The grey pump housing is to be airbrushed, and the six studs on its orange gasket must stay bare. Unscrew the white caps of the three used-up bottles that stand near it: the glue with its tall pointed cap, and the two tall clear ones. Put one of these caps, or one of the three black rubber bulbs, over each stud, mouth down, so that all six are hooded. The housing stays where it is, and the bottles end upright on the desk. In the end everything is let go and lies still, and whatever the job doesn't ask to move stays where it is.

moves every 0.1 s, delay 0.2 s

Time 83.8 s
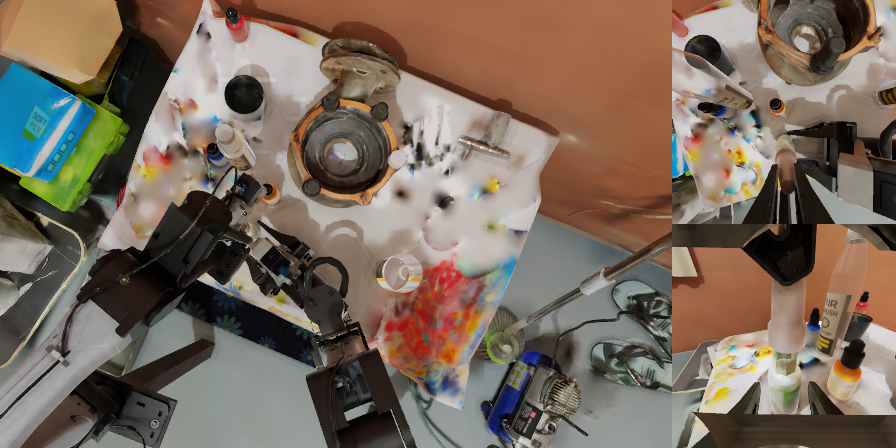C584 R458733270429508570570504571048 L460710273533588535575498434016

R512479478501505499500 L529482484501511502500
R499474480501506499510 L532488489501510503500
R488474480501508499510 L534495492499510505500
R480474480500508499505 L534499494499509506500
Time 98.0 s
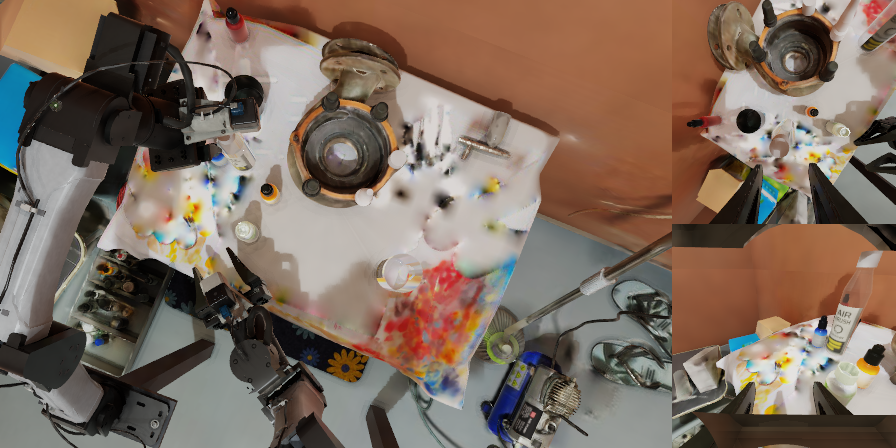C584 R444726262451512587587503549058 L456690302539592509509506401044

L501506501
L501506501
L501506501
L501506501
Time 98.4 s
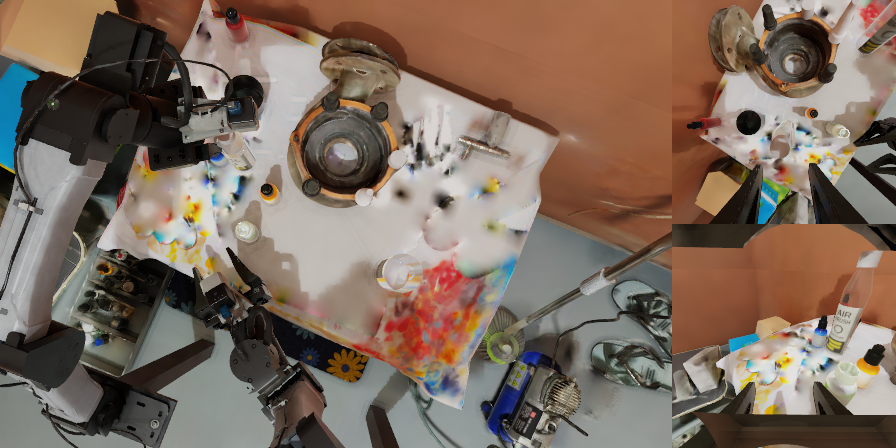C584 R444726262451512587587503549058 L456690302541591509508506401044

L500505501
L500505501
L500502501
hold
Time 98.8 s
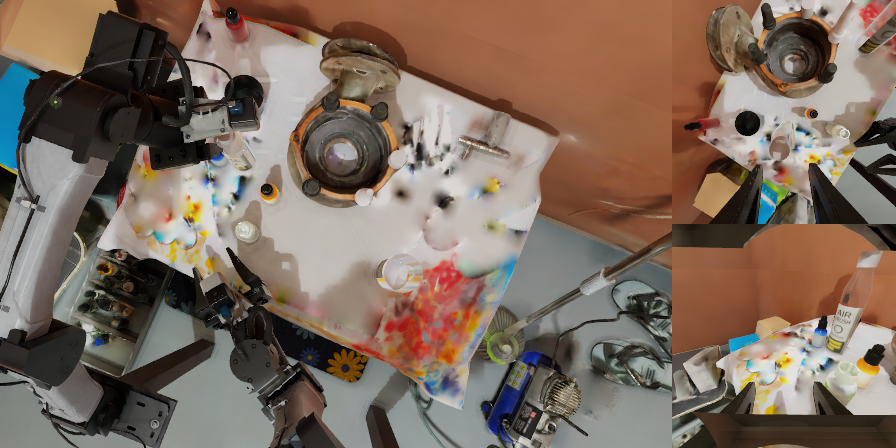C584 R444726262451512587587503549058 L456691302541591508508505400044

hold
hold
hold
hold
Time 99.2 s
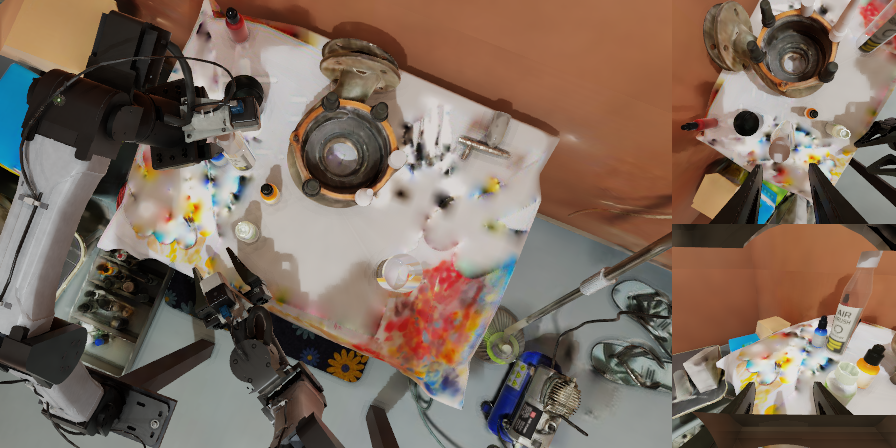C584 R444726262451512587587503549058 L456692302541591507508504400044

hold
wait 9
L502505504498500502500
L504509509495500503500
L504515510493500504500
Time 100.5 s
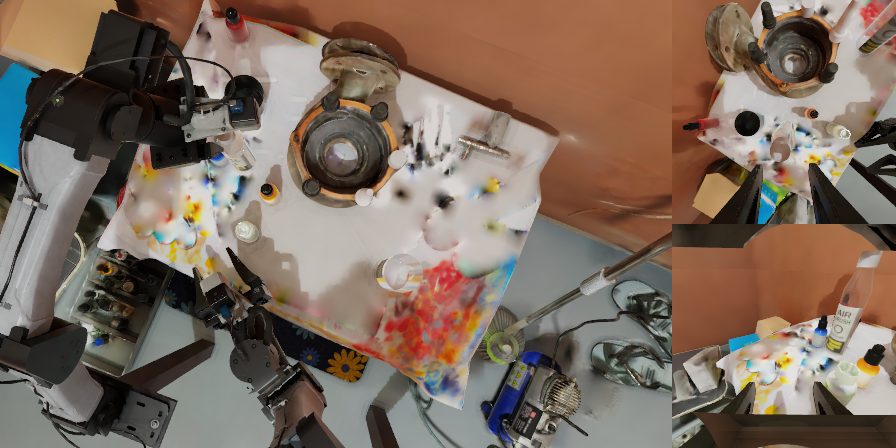C584 R444726262451512587587503549058 L456691302541591507508504400044

L503519508493500504500
L502517504496500503500
L502514502
L501510500
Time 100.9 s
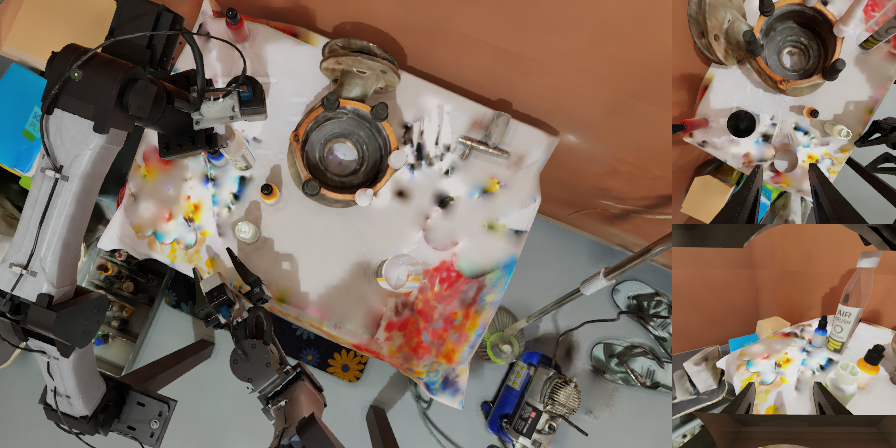C584 R444726262451512587587503549058 L457696305537593499508496400044

L500511497
L499505496
L499501496
L500499496
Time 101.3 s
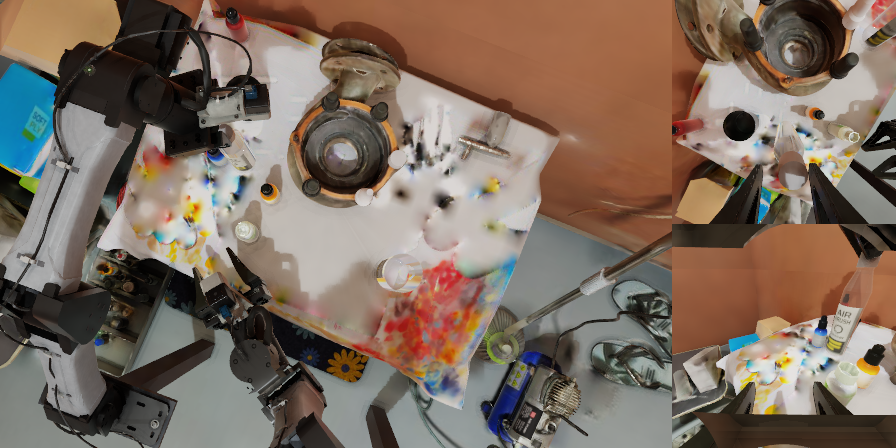C584 R444726262451512587587503549058 L457700306537593498508495400044

L500497496
L500496496502500501495
L500496496502500501495
L499495496502500501490
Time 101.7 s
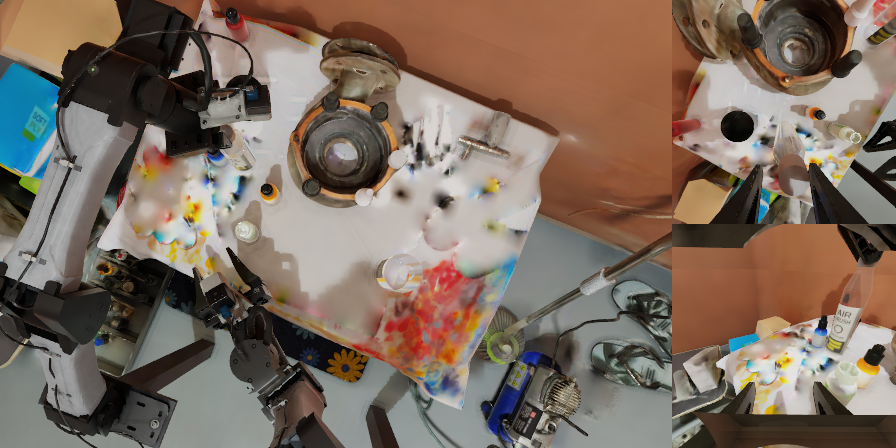C584 R444726262451512587587503549058 L457702306537593498508494400044

L499492496502500500490
L499490498502500499490
L500491499502500499490
L501496499501500500490
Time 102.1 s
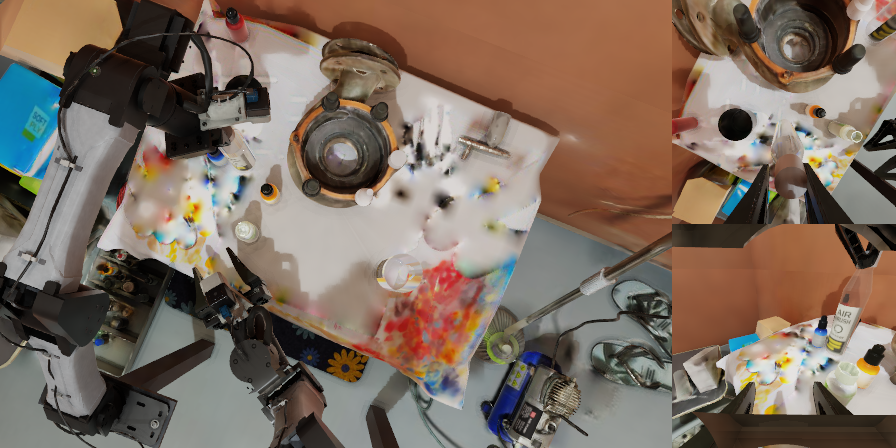C584 R444726262451512587587503549058 L456703305535593498508494401032

L501499500500500500490
L501500500500500500495
L501499500500501500495
L502495497500500500495
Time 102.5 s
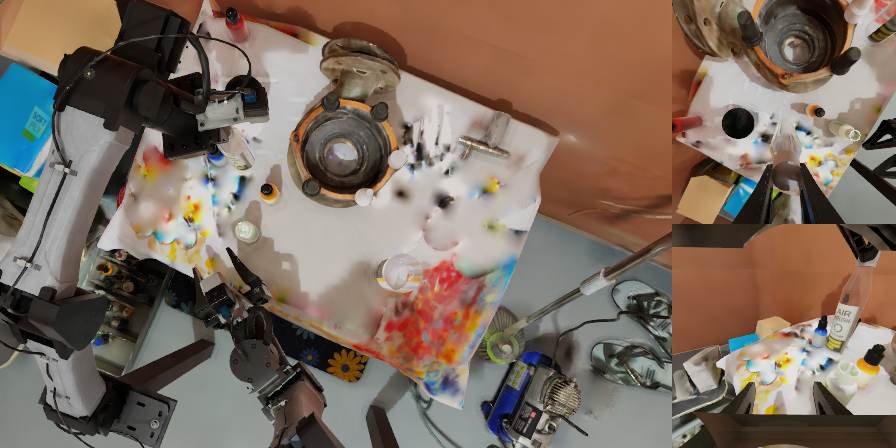C584 R444726262451512587587503549058 L456701305536593499509496400025

L504490495500500500505
L504489486
L503487479
L494490471
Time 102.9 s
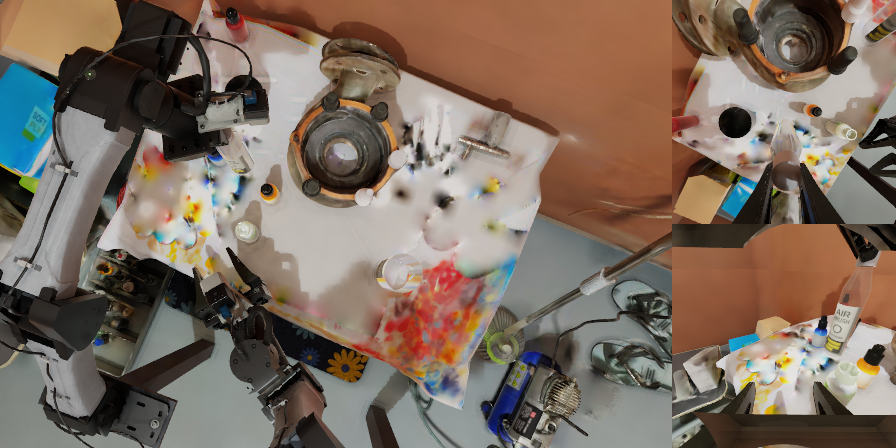C584 R444726262451512587587503549058 L456701304535594498509495401025

L486494467
L479500466
L476503467
L475504470
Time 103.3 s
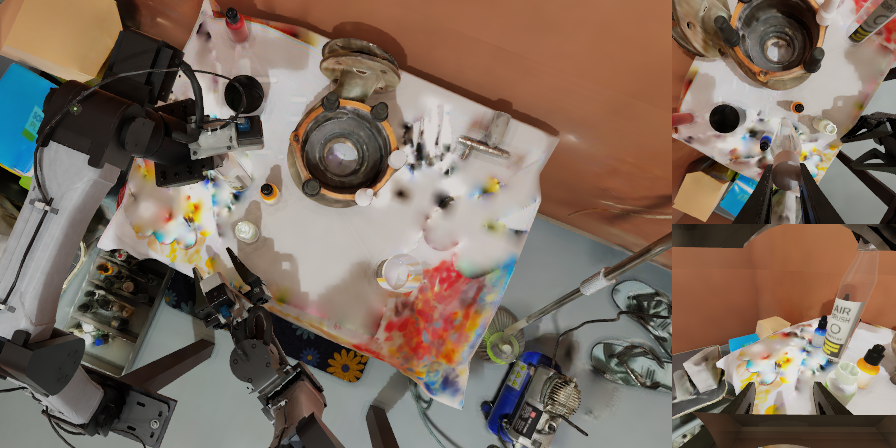C584 R444726262451512587587503549058 L454697294536593500508497400025

L475503474
L478503476
L482503479
L489503486
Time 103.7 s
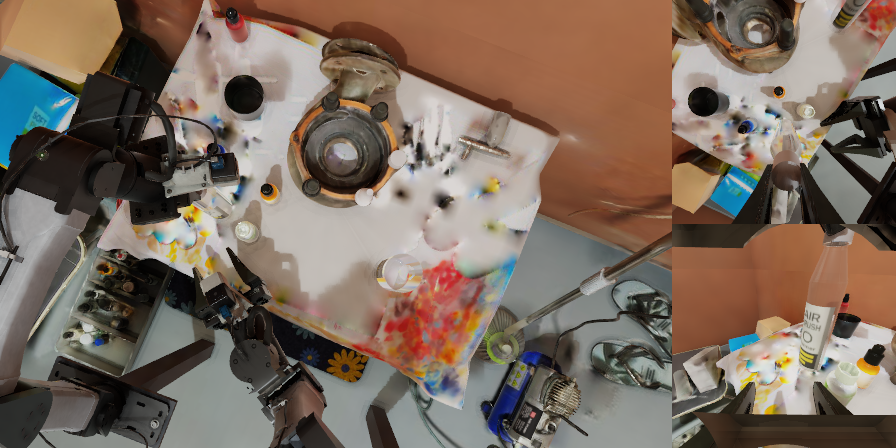C584 R444726262451512587587503549058 L447697283535594500510496401025

L492505489
L493507490
L492507489
L495505494
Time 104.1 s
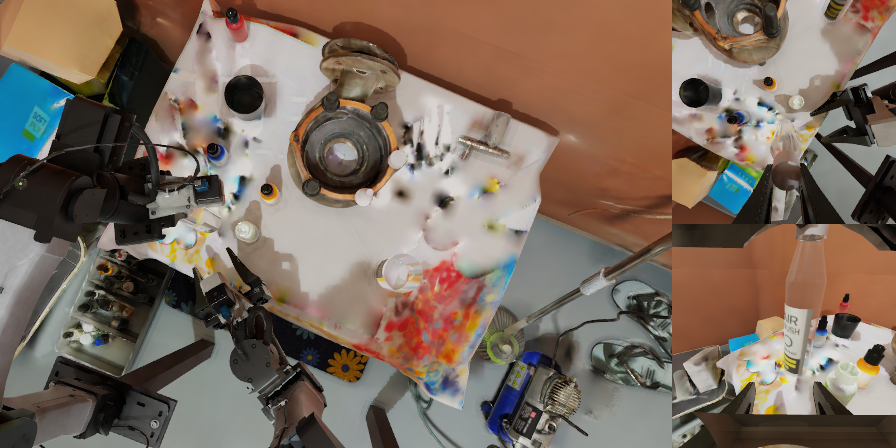C584 R444726262451512587587503549058 L443697277535594500509497400025

L496505496
L497508496
L496509494
L497508496
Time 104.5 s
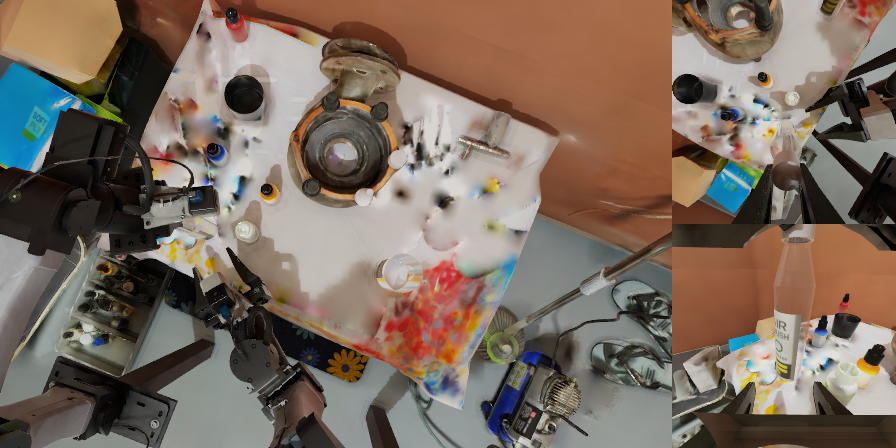C584 R444726262451512587587503549058 L441697275535594500509497400025

L498508497
L498509498
L498508498
L499506500
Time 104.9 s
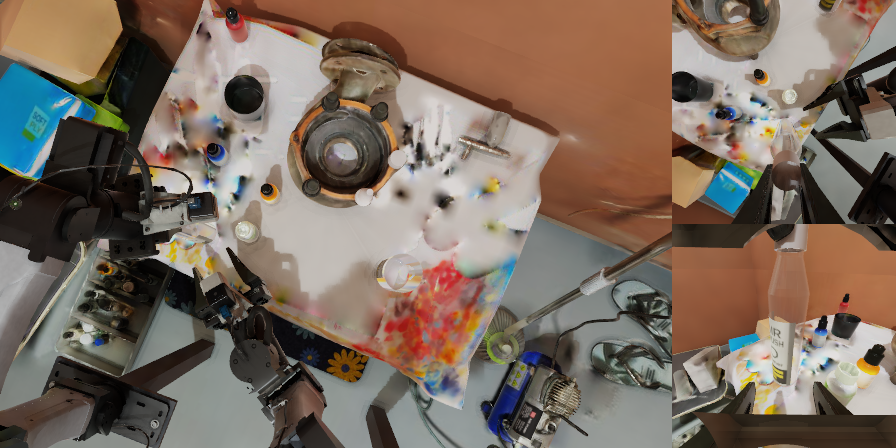C584 R444726262451512587587503549058 L441699273535594501509497400025

L499504501
L499504501
L499504500
L499504500
L500503500
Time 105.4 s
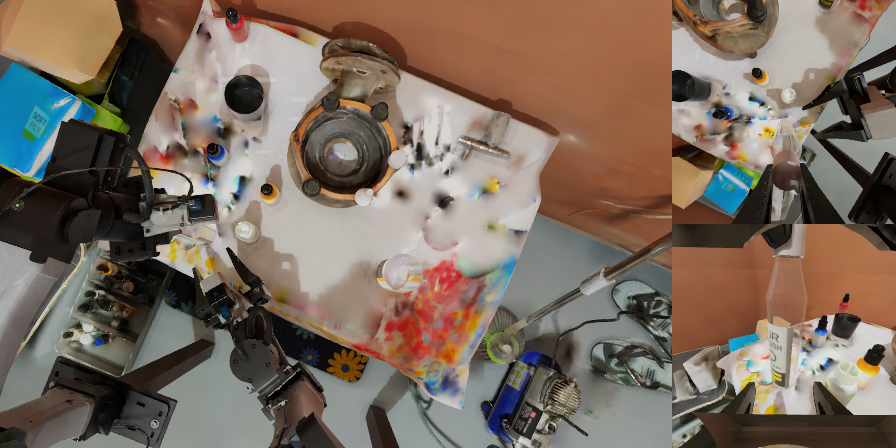C584 R444726262451512587587503549058 L440700273535594500509497400025

L500502500
L501502500
L501502500
L501502500
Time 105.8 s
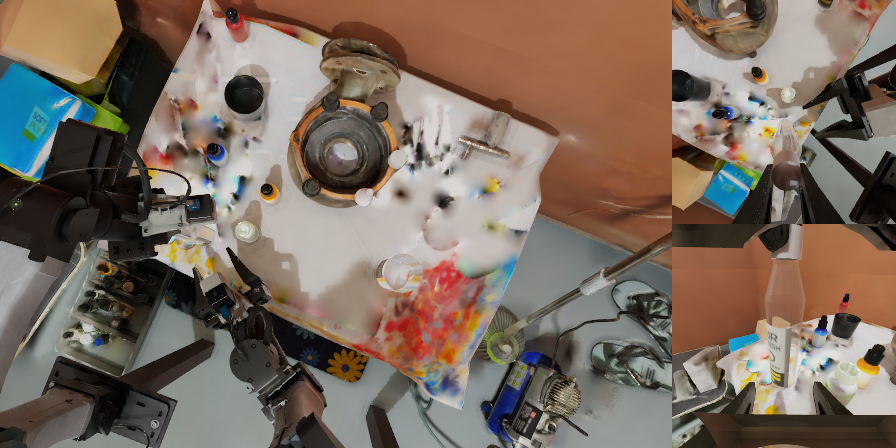C584 R444726262451512587587503549058 L440700273536593500508497400025

L500502500
L500502500
hold
hold
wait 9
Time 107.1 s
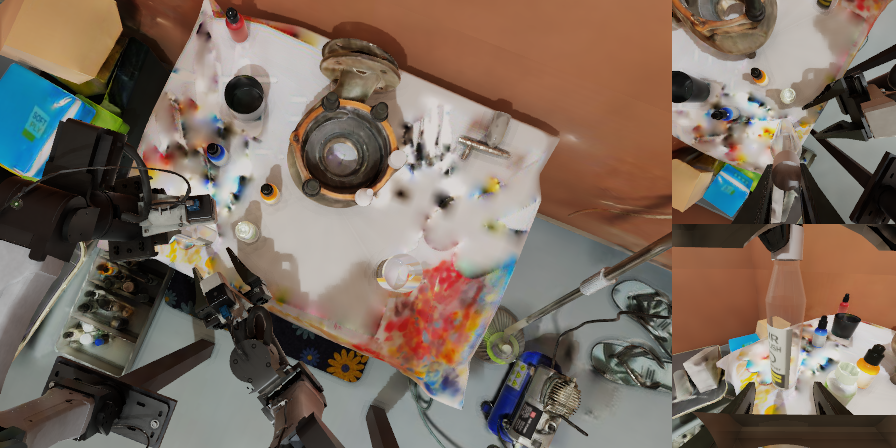C584 R444726262451512587587503549058 L440700273536593500508496400025

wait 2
R496504507503500501500
R493508514506500503500
R490508520506500503500
R490507522505500502500
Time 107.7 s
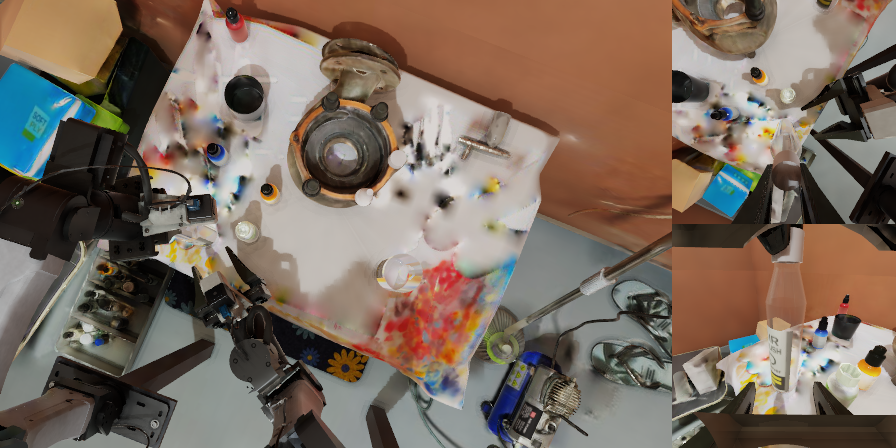C584 R443726263451509587587503549058 L440701273536593499508496400025

R489499521505500502500
R491496520504500501500
R494497518
R496500517
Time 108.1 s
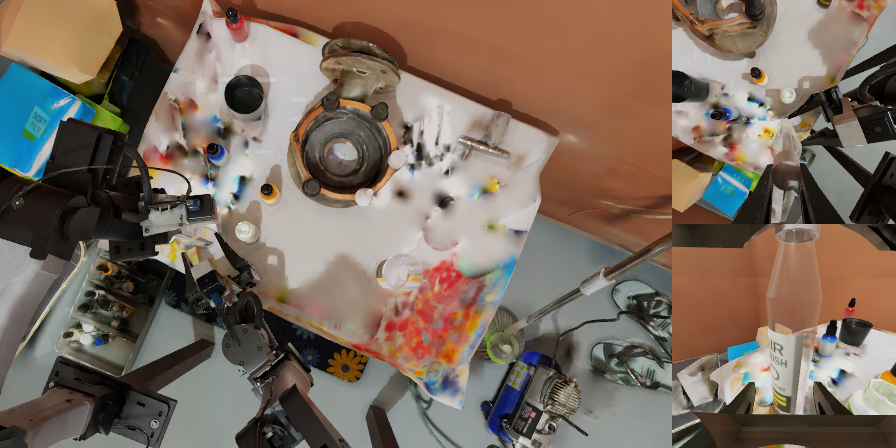C584 R438728268451504587587503549058 L440701273536593499508496400025

R499502514
R501503512
R503502510
R503502508
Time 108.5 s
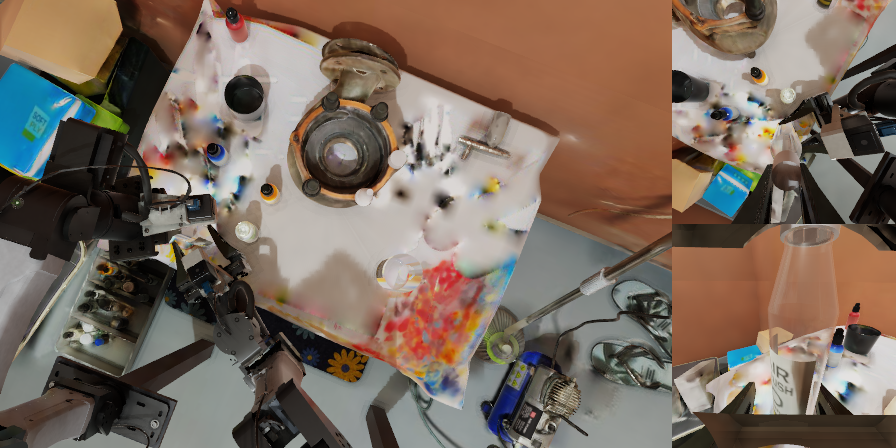C584 R435727272450502587587503550058 L440701273536593499508496400025

R504502507
R505503507
R505503506500501499495
R505503506500501499495
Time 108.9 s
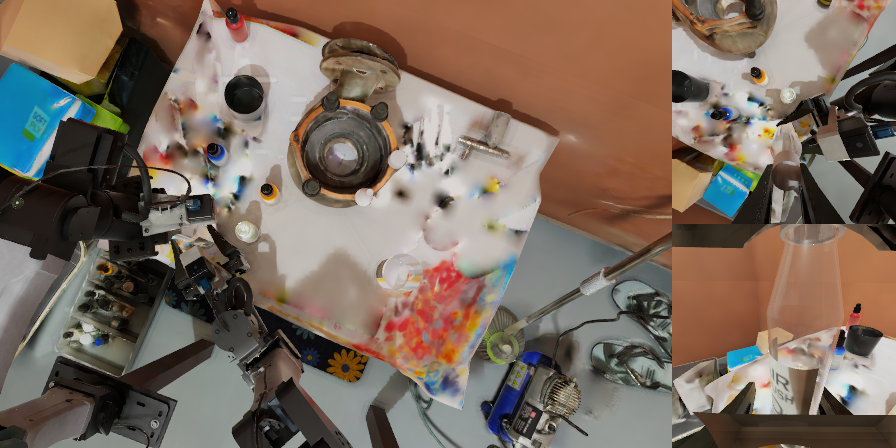C584 R435727273450502587587503550058 L440701273536593499508496400025

R504502505500501499490
R502501503500500499490
R500500501500500500490
R500500500500500500490
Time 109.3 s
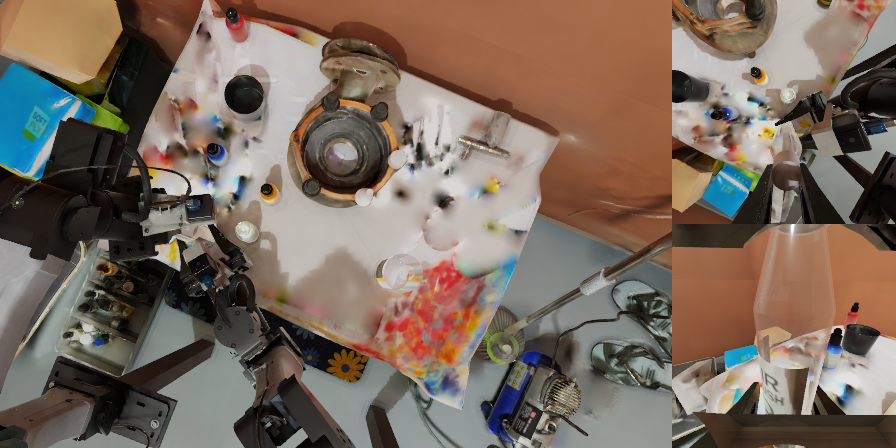C584 R436728274451503587587503549048 L440701273536593499508496400025

R499500500500500500490
R499500499500500500490
R499500500500500500495
R499500499500500500495
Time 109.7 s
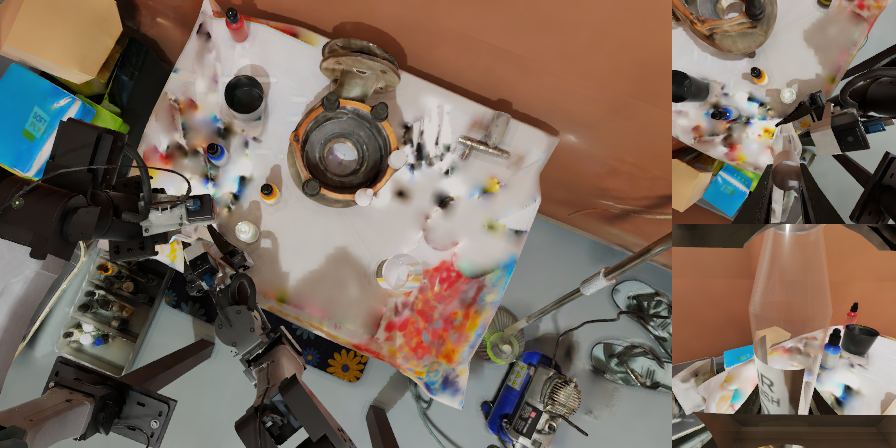C584 R436728275451503587587502549040 L440701273536593499508496400025

R499500499500500500495 L500499500500492500500
R499500499500500500505 L500498500500484500500
L500498500500478500500
L499497500501473500500
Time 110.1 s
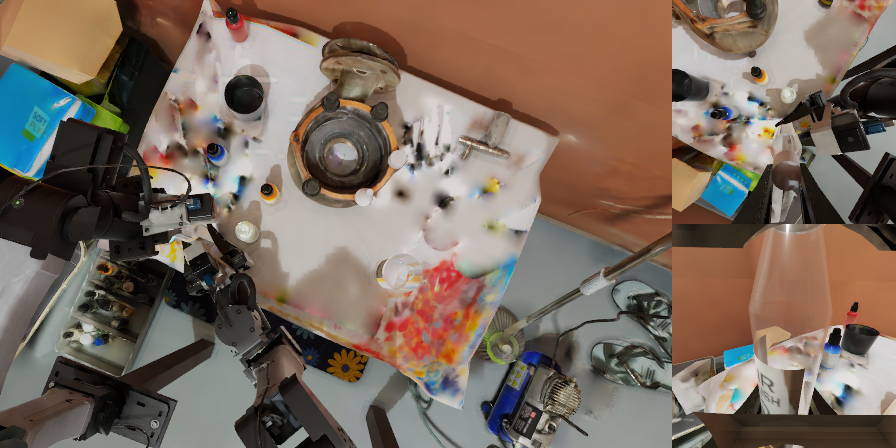C584 R436728275451503587587502549040 L440701273536593500511496401025

L498497500501471501500
L498496500501471501500
L498496500500470501500
L498496500501470501500
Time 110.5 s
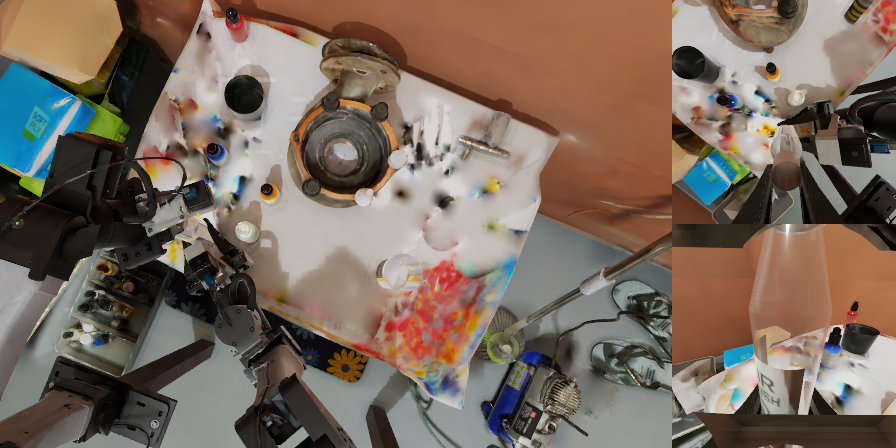C584 R436728275451503587587503549040 L440701273536593507531496405025

L497496500501470501500
L497496500501470501500
L497495501501470501500
L497495501502470501500
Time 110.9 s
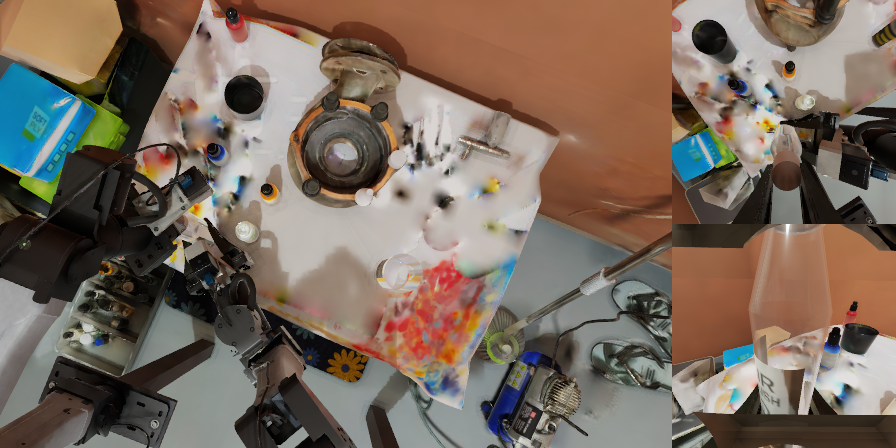C584 R436728275452503587588503548040 L440701273531594517559495419025

L496495501502470501500
L496495501503470501500
L496494501503470501500
L496494501503470501500
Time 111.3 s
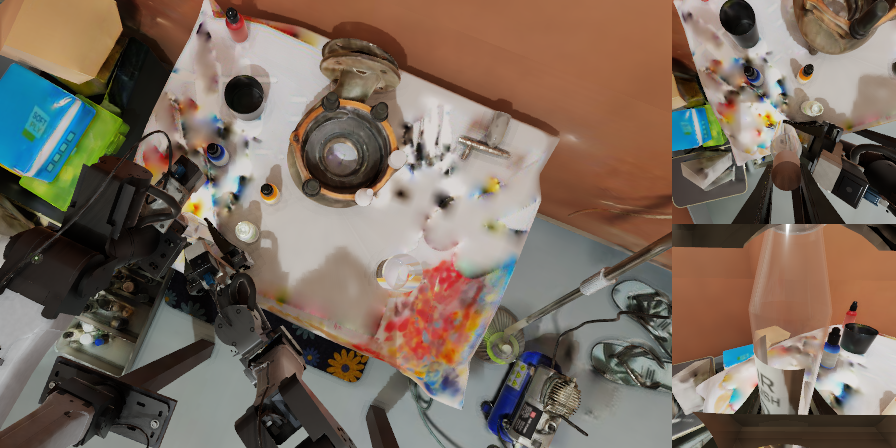C584 R436728275452503588588503548040 L440701273524594524578496438025

L496494501503469501500
L495493501504469501500
L495493502503470501500
L496493502503470501500
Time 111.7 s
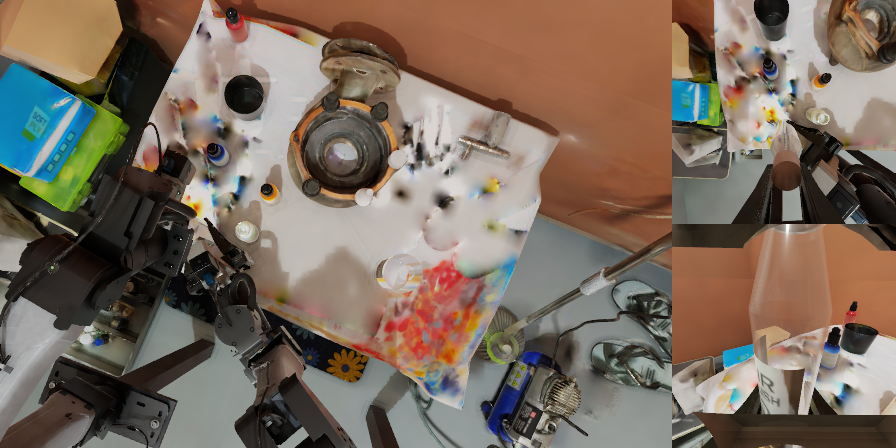C584 R436728275452503588588502548040 L440701273515594530592497462025

L497493502503470501500
L497493503503470501500
L497494503503470501500
L498494503503470501500
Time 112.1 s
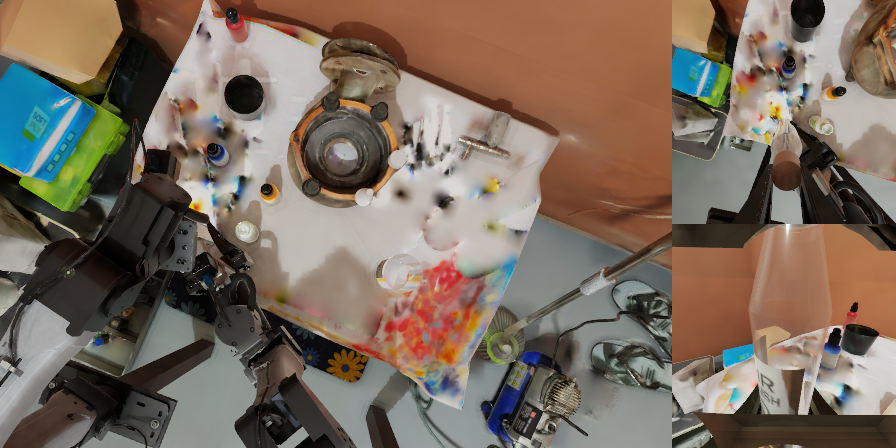C584 R436729275451503587587501549040 L439700272505594533599498489025

L497495503503470501500
L498495503503470501500
L497496503503470501500
L498496504504470501500
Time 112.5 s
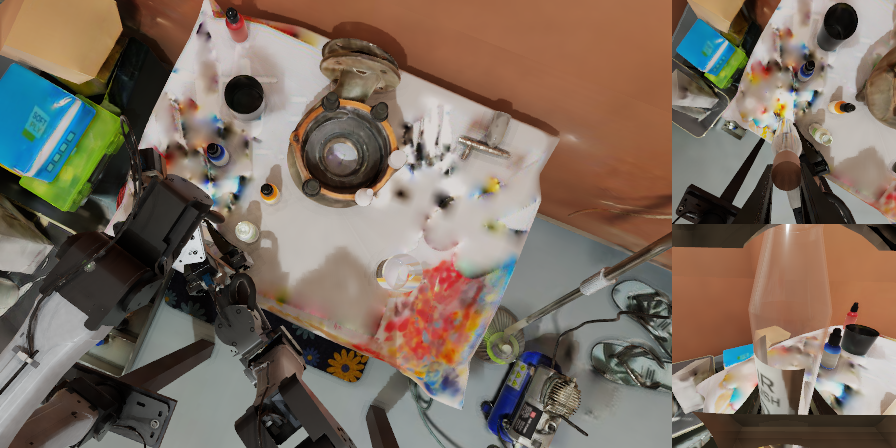C584 R436729275451503587587501549040 L439700272495594533599499517025

L498493504504478502500
L498490504504486502500
L498487504504493502500
L498485504504496502500
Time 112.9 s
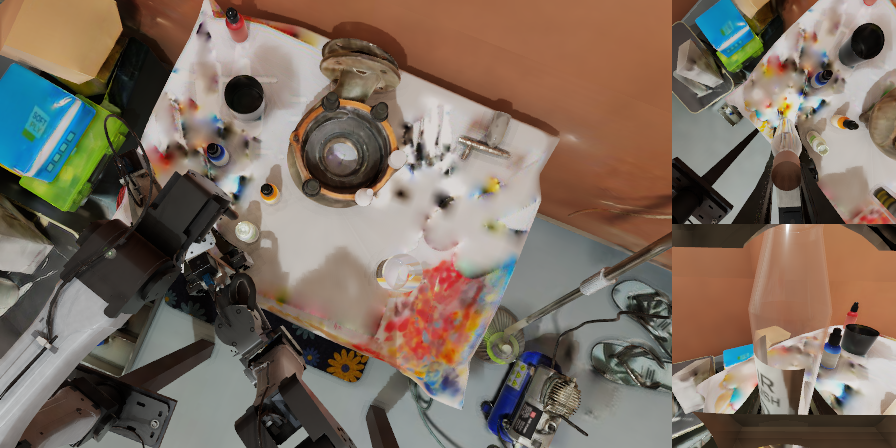C584 R436728275451503587587502549040 L439700272487594530591499541025

L498483504505498502500
L498485504504499502500
L498488503504500503500
L498490504504500503500
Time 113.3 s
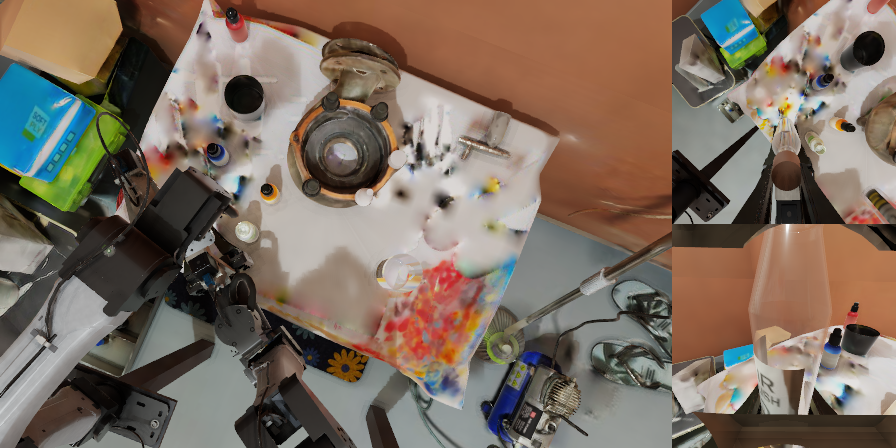C584 R436728275451503587587502549040 L439697272486595530589499545025

L498491504504500503500
L499492504504500503500
L499492504504500503500
L499493504504500502500
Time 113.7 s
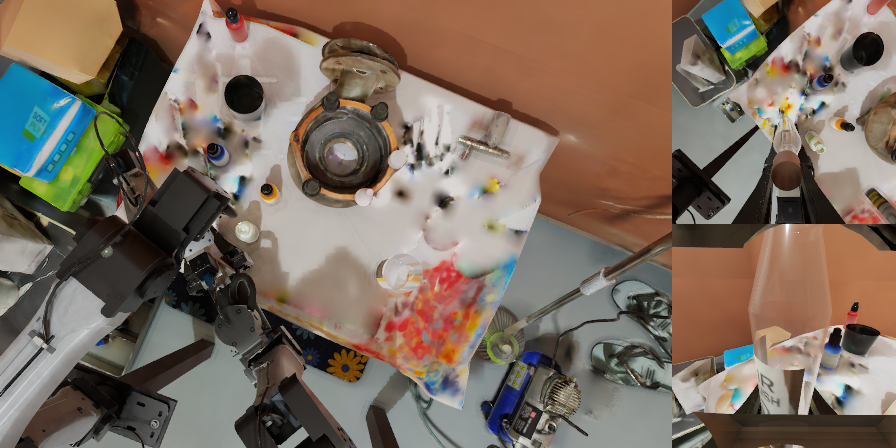C584 R436728275451503587587502549040 L439697272486595530589499545025

L498495503
L499497501
hold
hold
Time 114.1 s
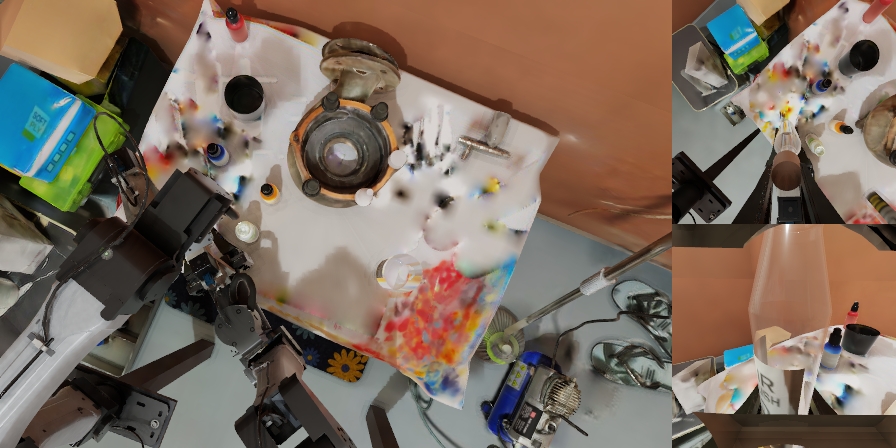C584 R436728275451503587587502549040 L439695273484593532589500545025

hold
hold
R500499500500500500515
R500499500500500500515
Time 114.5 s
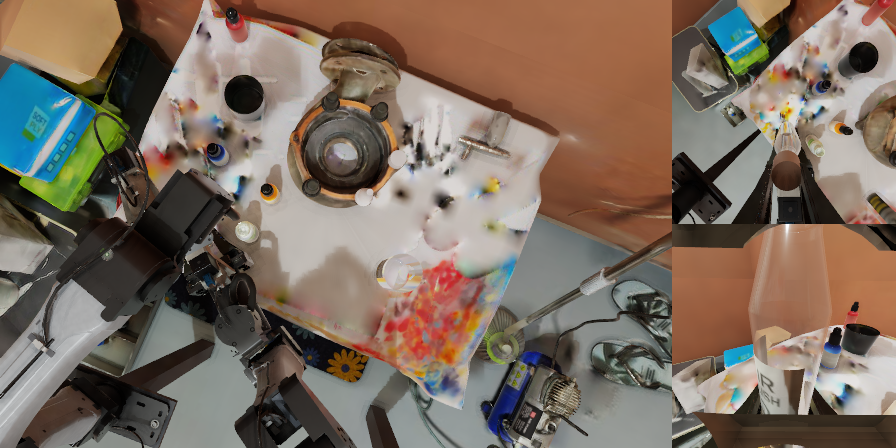C584 R436728275451503587587502549040 L439695273483593533589500545025

R500500501500500500509
R500499500
hold
hold
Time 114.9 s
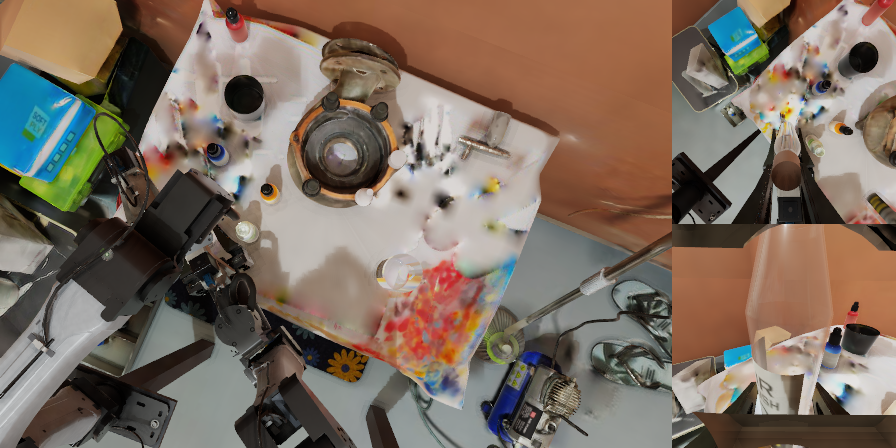C584 R436728275451503587587502549054 L439695273483593533589500545025

R507501489499500499500 L504491503500503500500
R513502478 L507483507500507500500
R519494470496499497500 L517484516500512500500
R519483468494499496500 L524494522498516502500
R515476472495498497500 L524502521497517503500
R514470475495498496495 L525507520496518503500
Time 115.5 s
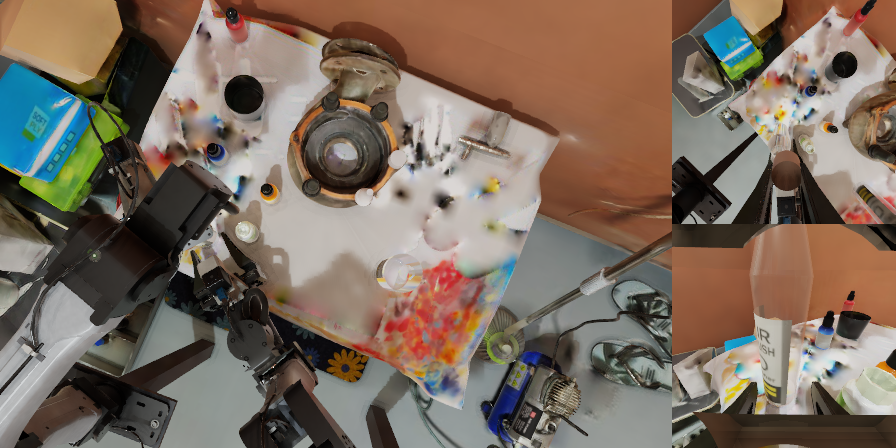C584 R441732268451509587587501549054 L441688275486592536591497542025

R516475474491498494495 L526506521497519502500
R518470474490498493500 L529506523498519502500
R510473484496498498500 L521507516498515502500
R513473486496499499500 L521509516498515502500
